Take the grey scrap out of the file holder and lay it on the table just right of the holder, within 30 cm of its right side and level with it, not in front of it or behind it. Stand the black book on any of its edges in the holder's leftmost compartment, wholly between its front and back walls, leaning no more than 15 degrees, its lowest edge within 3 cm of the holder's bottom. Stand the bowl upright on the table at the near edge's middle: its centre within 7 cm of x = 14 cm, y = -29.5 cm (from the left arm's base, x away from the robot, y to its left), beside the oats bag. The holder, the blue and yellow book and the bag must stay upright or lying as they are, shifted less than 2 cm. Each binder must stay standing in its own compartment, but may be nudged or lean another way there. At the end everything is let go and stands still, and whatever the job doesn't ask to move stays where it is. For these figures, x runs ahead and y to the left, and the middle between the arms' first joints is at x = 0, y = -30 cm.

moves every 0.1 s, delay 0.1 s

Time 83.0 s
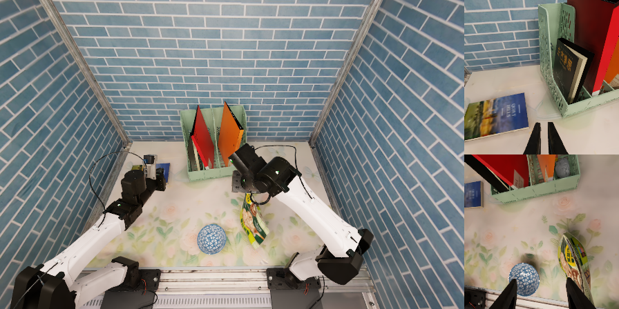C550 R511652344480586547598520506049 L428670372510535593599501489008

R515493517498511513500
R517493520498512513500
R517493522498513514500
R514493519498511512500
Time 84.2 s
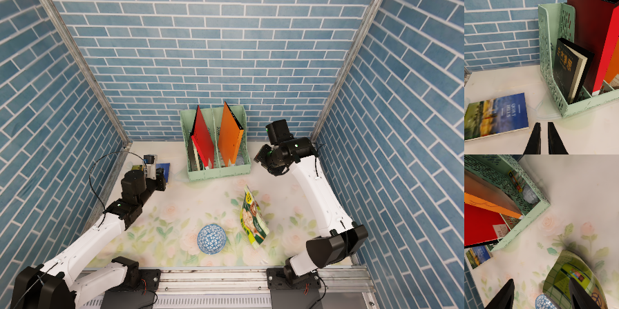C550 R533655367482587546581540456054 L428670372510535593599501489008

R504498533501512513500
R506502536501514512500
R503503537501514513500
R501502538502513512500
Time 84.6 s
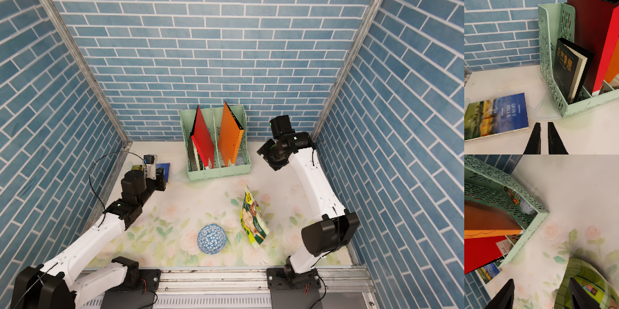C550 R536659377482587545570544443054 L428670372510535593599501489008

R501505540502514512500
R500506541502514512500
R500507543502515512500
R500508544502515512500
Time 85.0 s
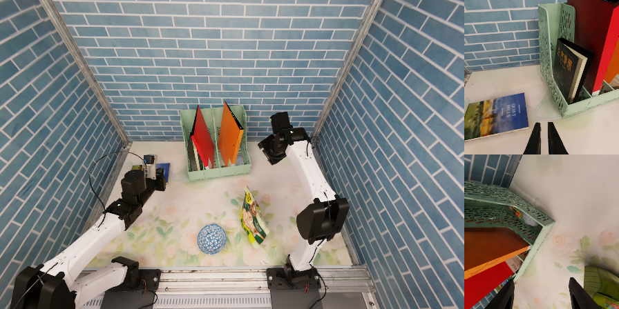C550 R537664388482587545556547432054 L428670372510535593599501489008

R501509544501515512500
R501508543501515512500
R500509544501516512500
R500510543501516512500
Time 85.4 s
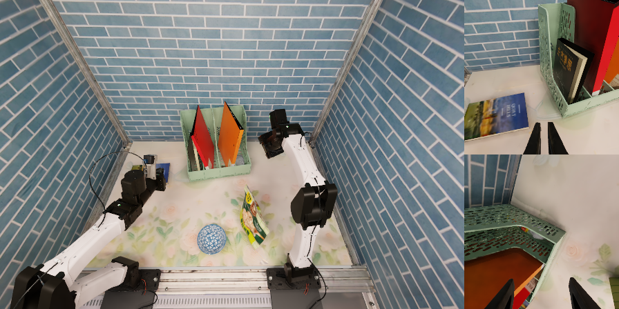C550 R539671401483587546541549423054 L428670372510535593599501489008

R499509538501514511500
R493508533501512510500
R486507528501511509500
R477504521501509507500
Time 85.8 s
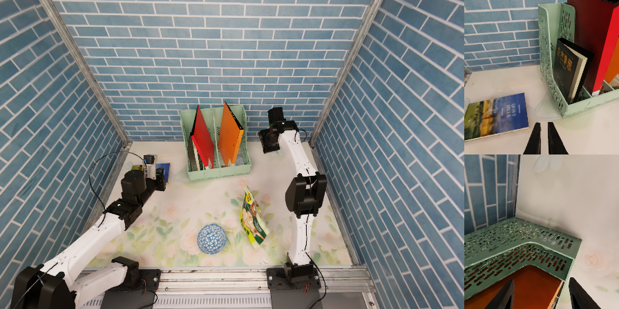C550 R539677412483587547525550417054 L428670372510535593599501489008

R470503514501507505500
R463501507501504503505
R462500503501503502505
R464501502
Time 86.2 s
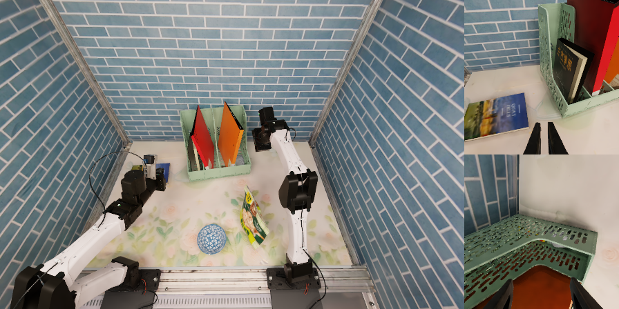C550 R529679416482586547518550415058 L428670372510535593599501489008

R466502501
R466503501501503499500
R466503501
R466503500500502499505
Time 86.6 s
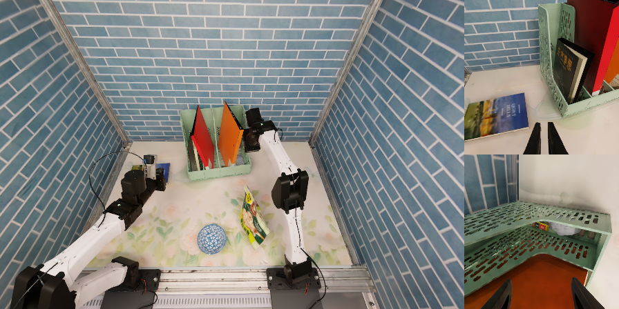C550 R517681416482586548517551416059 L428670372510535593599501489008

R466505498499502499505
R480513500498502499507
R494522500496502498505
R506526502495502498507
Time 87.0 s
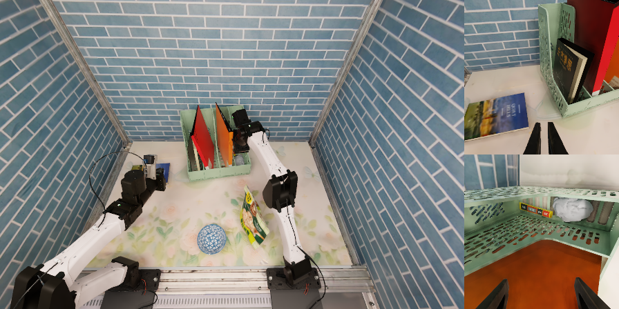C550 R507682416483586549518551416067 L428670372510535593599501489008

R510528506495502498505
R510526507496502499500
R507519506
R504514504498500500505
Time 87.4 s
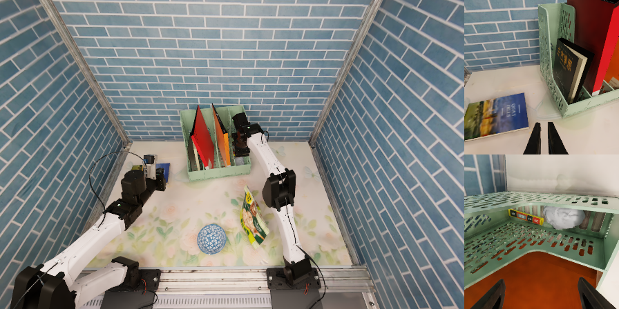C550 R509690416486589544517546413072 L428670372510535593599501489008

R502511505499499500505
R502512505
R502513505
R502512504499499500500
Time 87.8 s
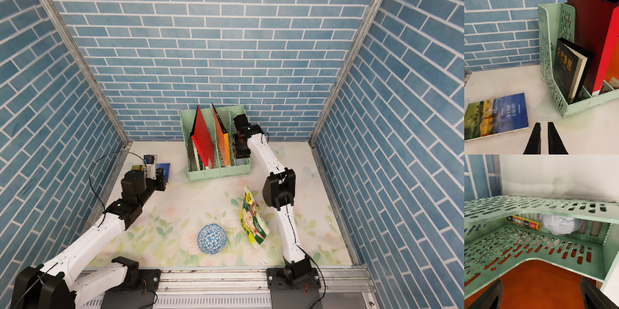C550 R510692417487589543516545412077 L428670372510535593599501489008

R502513504
R502511504498498500500
R501510503
R500508502
